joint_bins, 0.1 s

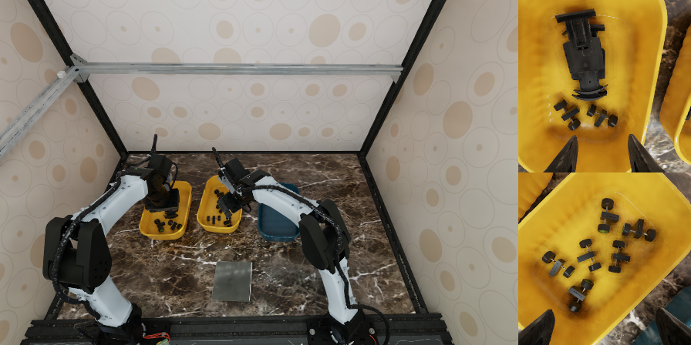R joints 40 120 101 -45 1 0, 392 23 103, 34 28 -90, 64 -77 0, 93. L joints -9 100 79 -55 -4 -15, 371 255 107, 25 2 -97, 11 -99 1, 46. Camera -116 -44 866, 65 -2 -76, -2 -100 2

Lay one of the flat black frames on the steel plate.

128 128 128 128 128 128 255 129 133 127 133 128 126 173
